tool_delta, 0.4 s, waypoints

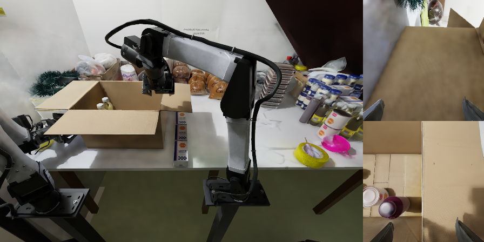R -80 279 547, 0 81 58, 100 -2 2, 69. L -497 451 561, 48 18 86, 7 -98 16, 91. Camera 557, 1 60 80, 100 -1 0

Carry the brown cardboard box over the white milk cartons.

R501499498501501502501 L500500500500500499501
